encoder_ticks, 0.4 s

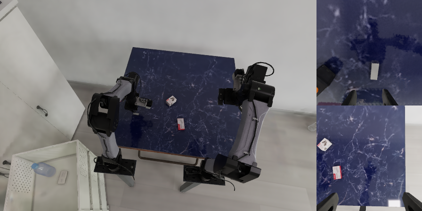R joints -14 76 99 -84 -5 -12, 274 -281 311, 48 -1 -88, -2 -100 1, 92. L joints -7 103 72 -57 5 84, 324 179 56, 2 -8 -100, -100 3 -2, 37. Camera -174 11 947, 51 3 -86, 9 -100 2
1886,2916,3179,1090,1989,1914,92,1966,3221,2868,1403,2109,3006,37

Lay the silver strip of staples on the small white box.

1886,2916,3179,1090,1989,1914,92,1963,3229,2865,1390,2112,3025,36
